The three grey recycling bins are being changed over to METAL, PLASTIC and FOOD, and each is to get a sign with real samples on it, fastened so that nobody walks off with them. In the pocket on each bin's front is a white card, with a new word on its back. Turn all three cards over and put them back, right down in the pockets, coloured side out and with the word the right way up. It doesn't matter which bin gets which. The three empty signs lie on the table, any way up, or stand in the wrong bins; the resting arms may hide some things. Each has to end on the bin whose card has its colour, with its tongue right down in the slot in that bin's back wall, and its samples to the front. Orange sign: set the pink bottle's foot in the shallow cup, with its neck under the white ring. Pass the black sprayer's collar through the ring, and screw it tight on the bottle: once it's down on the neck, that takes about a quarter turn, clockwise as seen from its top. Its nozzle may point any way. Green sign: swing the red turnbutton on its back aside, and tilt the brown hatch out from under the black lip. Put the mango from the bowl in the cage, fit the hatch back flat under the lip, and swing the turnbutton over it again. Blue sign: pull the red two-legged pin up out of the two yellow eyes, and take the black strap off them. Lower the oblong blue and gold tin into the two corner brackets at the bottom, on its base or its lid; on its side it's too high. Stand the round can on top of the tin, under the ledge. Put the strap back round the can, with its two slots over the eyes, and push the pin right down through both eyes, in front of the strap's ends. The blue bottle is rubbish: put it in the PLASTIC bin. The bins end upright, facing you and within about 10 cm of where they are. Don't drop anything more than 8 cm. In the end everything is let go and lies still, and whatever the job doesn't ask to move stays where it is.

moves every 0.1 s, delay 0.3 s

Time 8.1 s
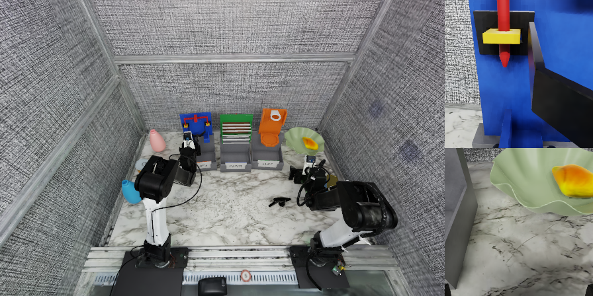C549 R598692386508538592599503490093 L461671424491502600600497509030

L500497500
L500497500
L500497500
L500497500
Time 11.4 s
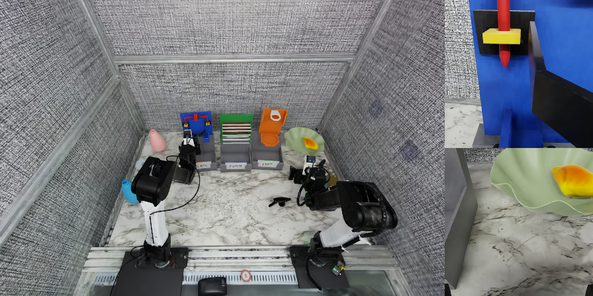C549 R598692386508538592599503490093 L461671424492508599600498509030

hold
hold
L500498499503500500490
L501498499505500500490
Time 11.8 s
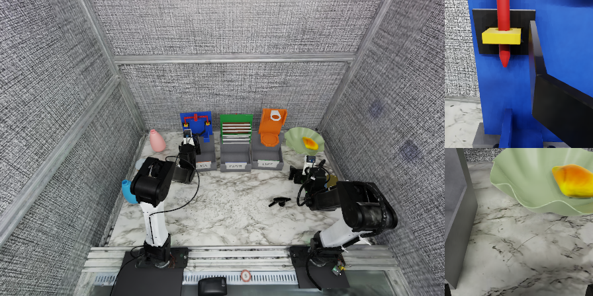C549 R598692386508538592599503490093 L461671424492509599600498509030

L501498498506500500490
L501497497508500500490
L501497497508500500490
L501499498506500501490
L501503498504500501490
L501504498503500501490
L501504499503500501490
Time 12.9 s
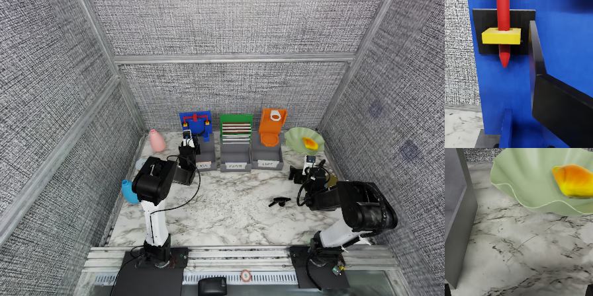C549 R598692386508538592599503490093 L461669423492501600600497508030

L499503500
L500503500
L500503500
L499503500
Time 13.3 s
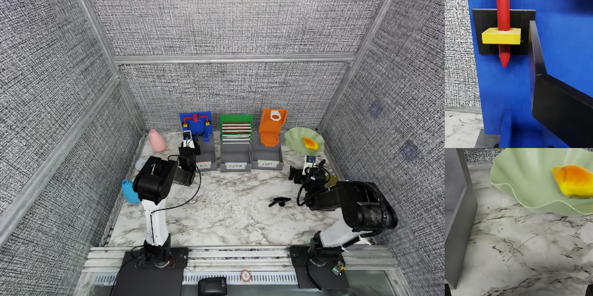C549 R598692386508538592599503490093 L461669423492500600600497508030

L501500500
L503498499500499500490
L503498499
L503499499
L503498499
L503498500
L503498500
L503498500
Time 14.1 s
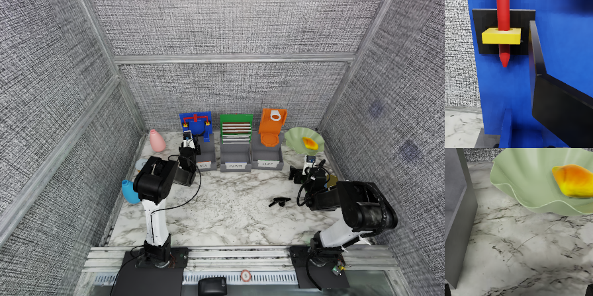C549 R598692386508538592599503490093 L461669423491501600600498509030

L503498500
L502498500
L502498500
L502498500
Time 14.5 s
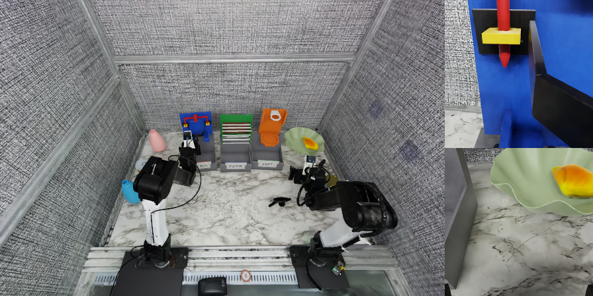C549 R598692386508538592599503490093 L461669423491501600600498509030

L502498500
L502498500
hold
hold
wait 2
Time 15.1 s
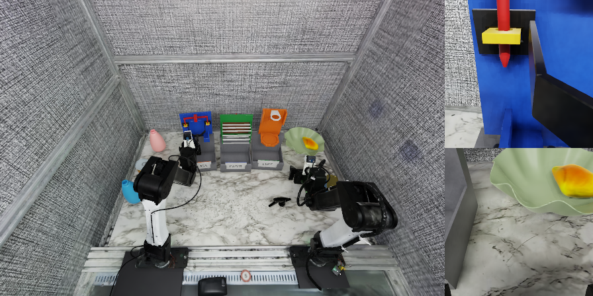C549 R598692386508538592599503490093 L461669423490501600600498510030

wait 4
L501497500
L501495500
L501493500
L501491500
L501488500
L501485500
L500485499
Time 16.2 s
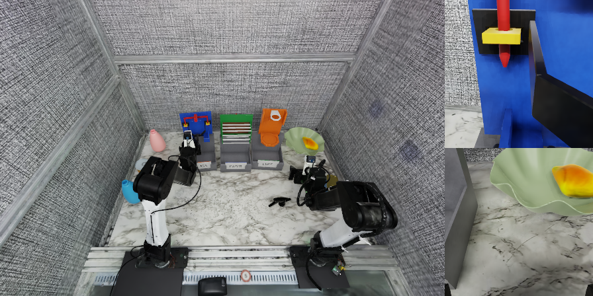C549 R598692386508538592599503490093 L461669423490502600600498510030

L500482499503501499490
L500479499504501499490
L500479499505501499490
L500476499505501499490
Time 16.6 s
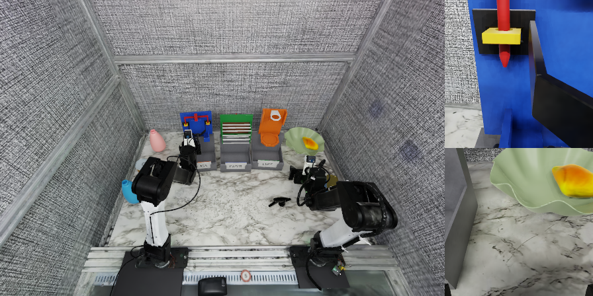C549 R598692386508538592599503490093 L461669423490504599600499510030

L500473499506501499490
L500473498506501499490
L500471498507501498490
L500468499508501498490
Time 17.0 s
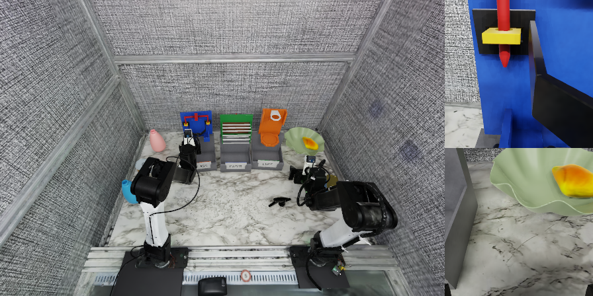C549 R598692386508538592599503490093 L461669423490507599600500510030

L500468499508501498490
L500465499509501497490
L500464500509501497490
L500467500508501497490
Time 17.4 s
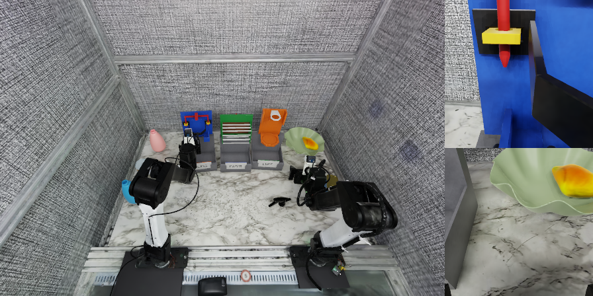C549 R598692386508538592599503490093 L461668423490508599600501510030

L500469500508500497490
L500472501507500497490
L499475501506500497490
L498479501505500497490
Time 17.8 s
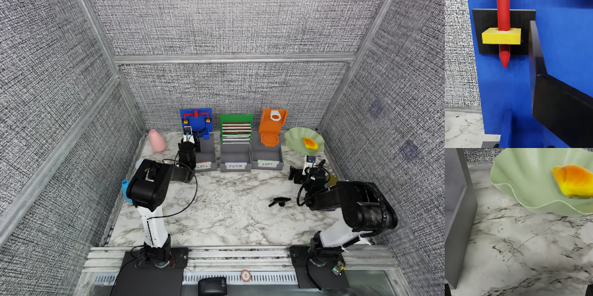C549 R598692386508538592599503490093 L462663423491505599600501509030

L498481501505500497490
L497484501505500497490
L495485501505499497490
L494485501505499497490
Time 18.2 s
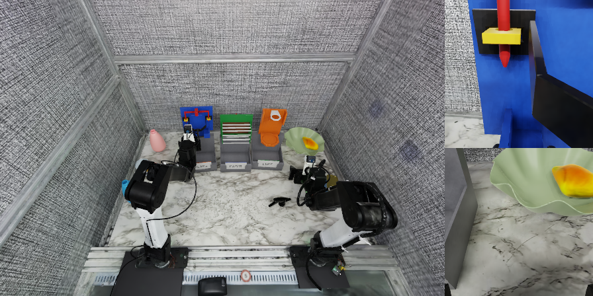C549 R598692386508538592599503490093 L463661423492505600600501508030

L494485501505498497490
L496487501505499498490
L496491501504499499490
L496495500
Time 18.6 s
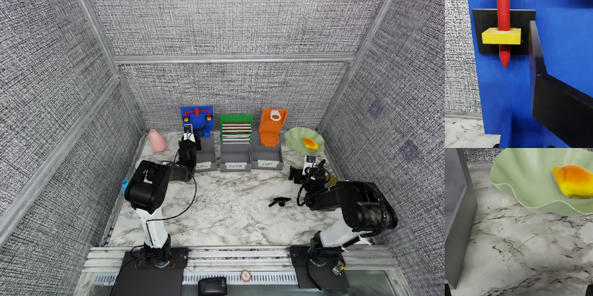C549 R598692386508538592599503490093 L463659423492504600600499508030

L497498500
L497500500
L497501500
L498502500
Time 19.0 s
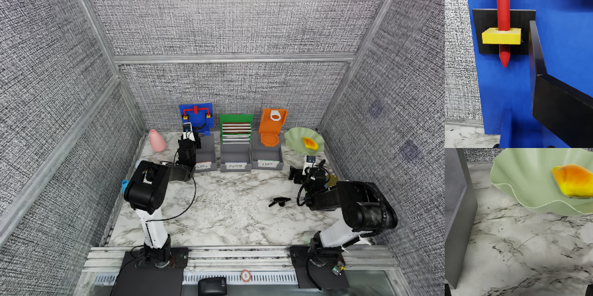C549 R598692386508538592599503490093 L463656423492500600600498508030

L499503500
L500502500
L500502500
L500502500
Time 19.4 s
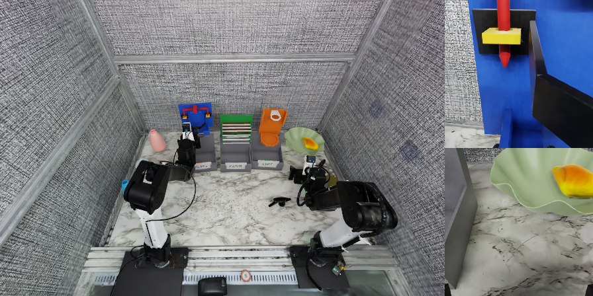C549 R598692386508538592599503490093 L462656423492500600600498508030

L500502500
L500502500
L500503500
L500502500
L500502500
L500502500
L500502500
L500502500
L503496487493498497490
L505490474487496494490
L505488473487495494490
L508495465484494491490
L508514462478493491490
L507534459472492491490
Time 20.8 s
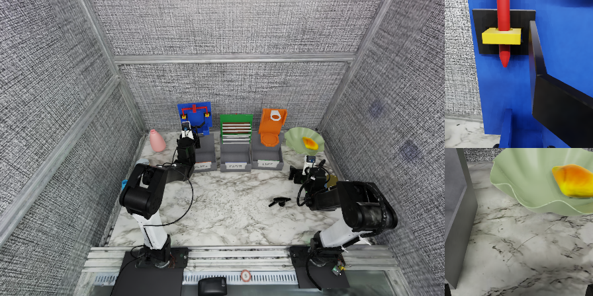C549 R598692386508538592599503490093 L463650418490504599599495510030

L507540456471491491490
L502535466477492493490
L501535466478491493490
L501533463478490492490
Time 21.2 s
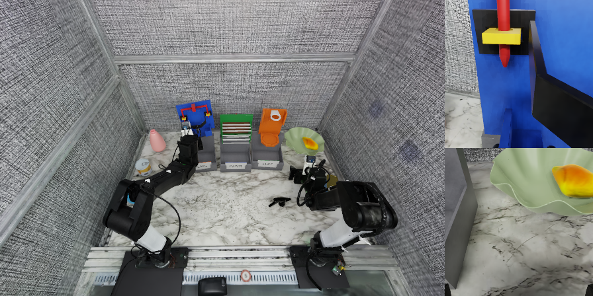C549 R598692386508538592599503490093 L467652406487525596598487517030

L501525467482491493490
L502523464482491493490
L500524461481490493490
L499522465483490495490
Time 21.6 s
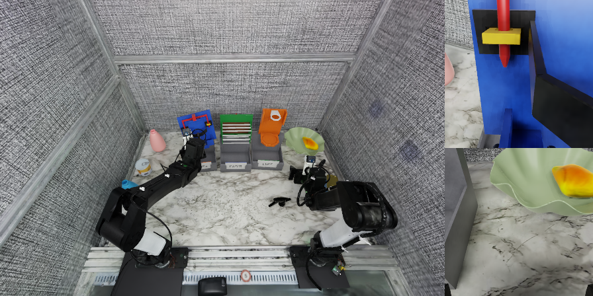C549 R598692386508538592599503490093 L469660397485544589596484524030

L499524461482490495490
L499526458480490495490
L498522463483491496490
L499523460481491496490
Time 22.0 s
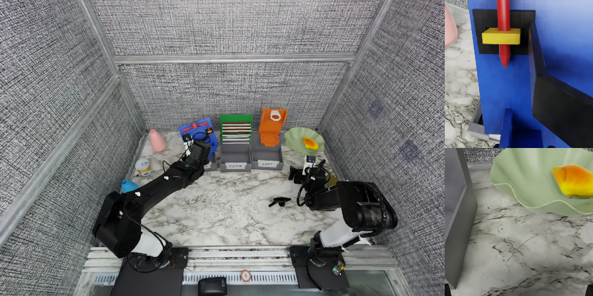C549 R598692386508538592599503490093 L471666388485558580593480532030

L499524456480491495490
L499521460482492496490
L499524457480492496490
L498525454479491496490
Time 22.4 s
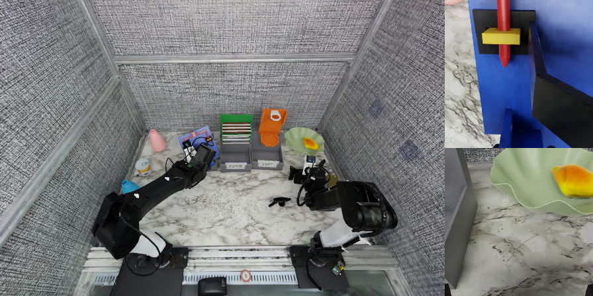C549 R598692386508538592599503490093 L473672378485571569589479541030

L498521459482492498490
L498522456480492498490
L498523453479492497490
L496520458481493498490
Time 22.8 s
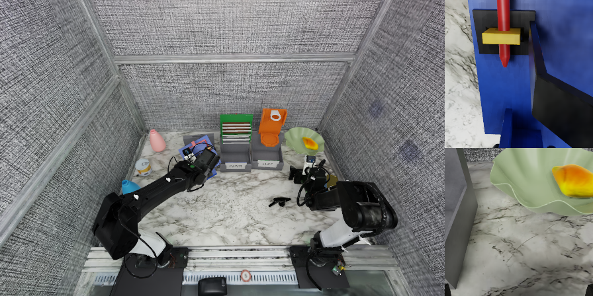C549 R598692386508538592599503490093 L475678370488581558585478548030

L496522454479493498490
L496525450477492499490
L494523454480493500490
L493526450478493501490
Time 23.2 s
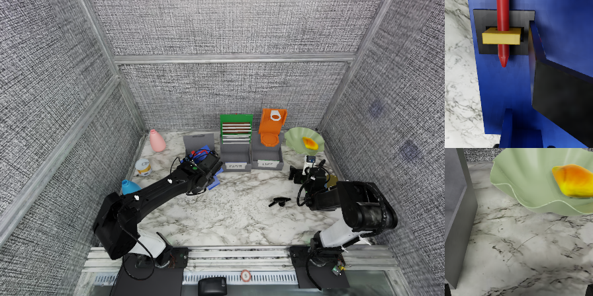C549 R598692386508538592599503490093 L477683361493589546581478555030

L491529446476493501490
L489527450477494502490
L489526449477494502490
L490525448477494502490
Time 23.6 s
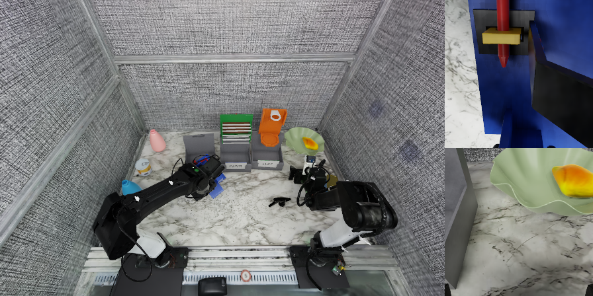C549 R598692386508538592599503490093 L481688352499595532576480562030

L490525448477494502490
L489523450478495502490
L488522455480495503490
L487522458482496504490
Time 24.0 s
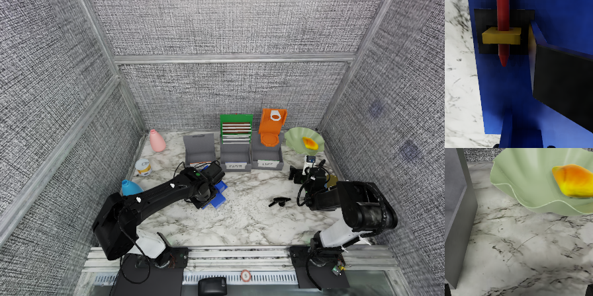C549 R598692386508538592599503490093 L483694342506598518572484567030

L486518466485497506490
L485519472488498507490
L484519478490498508490
L483521479490499509490
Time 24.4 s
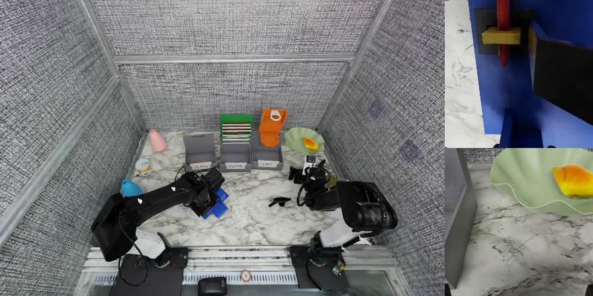C549 R598692386508538592599503490093 L484698334511599507569488571030

L482520479490499509490
L482520480491500510490
L481521480491500510490
L480522480491500511490
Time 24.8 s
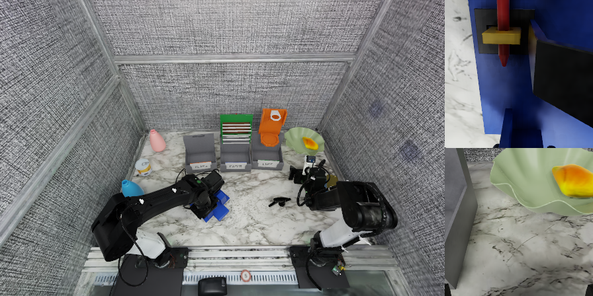C549 R598692386508538592599503490093 L486701334513599506568486572030

L480522480490500511490
L480519480490500511490
L480516480490500511490
L479514480491500511490
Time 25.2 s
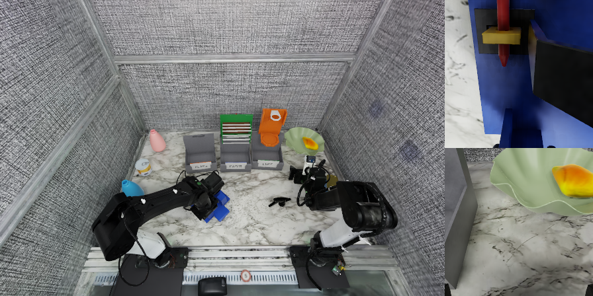C549 R598692386508538592599503490093 L486703334514599506568486572030

L479513479491500511490
L478514479490500512490
L478513479490500512490
L479511480491500511490
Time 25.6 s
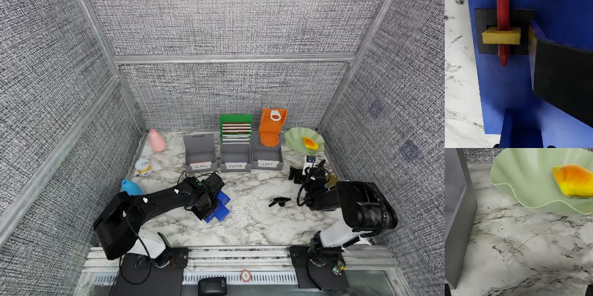C549 R598692386508538592599503490093 L486704334514599506568486572030

L482507483493500509490
L486503488495499507490
L491501493497499504490
L494500496498499503490
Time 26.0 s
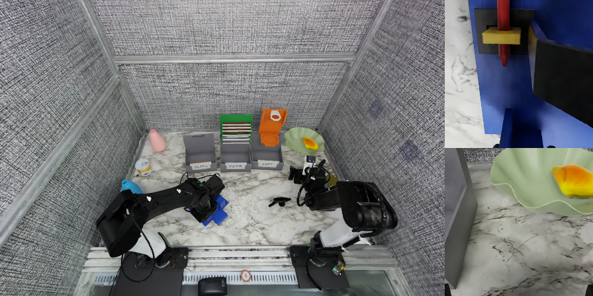C549 R598692386508538592599503490093 L483707330508600501569494572030

L497500499
hold
hold
hold
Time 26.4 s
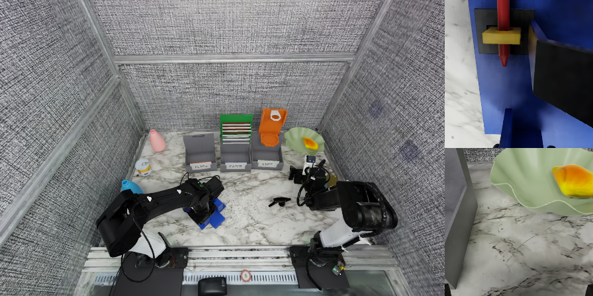C549 R598692386508538592599503490093 L480708328504600497568499573030

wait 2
L501499501501500500521
L501499501500500500521
L501499501500500500519
hold
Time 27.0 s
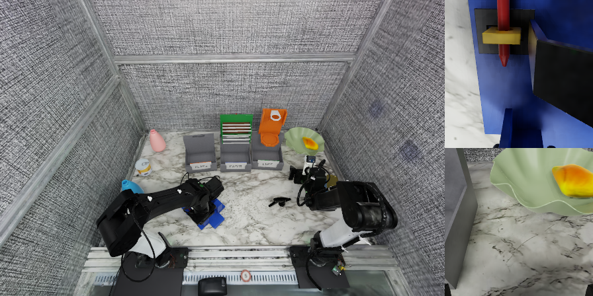C549 R598692386508538592599503490093 L480708328504600498568499573030

hold
hold
L500489499
L500479499
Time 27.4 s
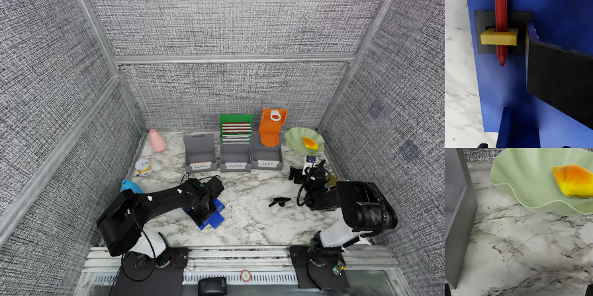C549 R598692386508538592599503490093 L480707329504600498568499573049

L500469499
L498465497
L498463506499496500476
L499463516499492501476
